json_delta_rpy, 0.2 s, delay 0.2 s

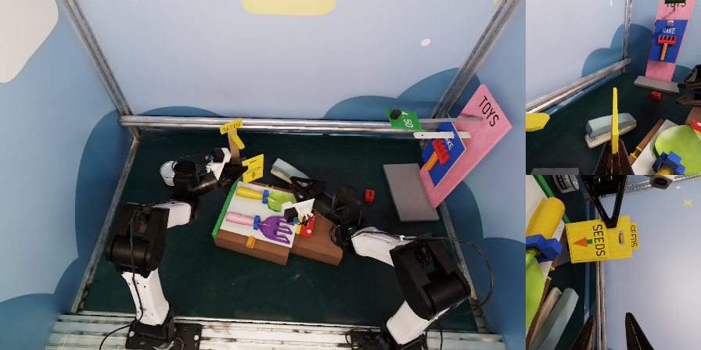R 401 -43 183, 67 73 -11, 22 -5 98, 25. L 451 111 182, 50 -86 -4, -86 -51 4, 6. Camera -100 17 963, 56 4 -83, 4 -100 -1

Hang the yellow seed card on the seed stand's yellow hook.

{"right": {"position": {"x": -0.6, "y": 0.4, "z": 0.6}, "rotation": {"roll": 0.0, "pitch": 0.1, "yaw": 0.1}, "grip": 0.27}, "left": {"position": {"x": 9.1, "y": 4.2, "z": 0.7}, "rotation": {"roll": 0.0, "pitch": -0.7, "yaw": 0.6}, "grip": 0.00}}
